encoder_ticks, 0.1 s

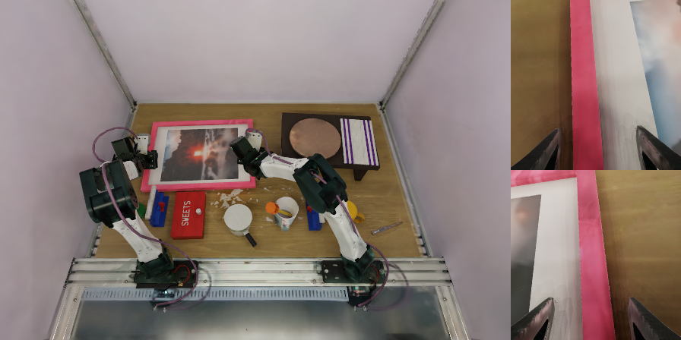R joints 45 131 90 -7 32 38, 460 32 35, 77 3 -64, -5 -99 -10, 44. L joints 22 106 52 8 16 17, 434 433 39, 73 0 -68, -1 -100 -2, 44. Camera -173 16 950, 51 0 -86, 0 -100 0
2565,3542,3077,1967,2410,2483,44,2303,3249,2639,2141,2229,2246,44

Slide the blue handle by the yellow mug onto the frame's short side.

2579,3451,3047,1886,2413,2424,44,2307,3173,2620,2093,2240,2260,44
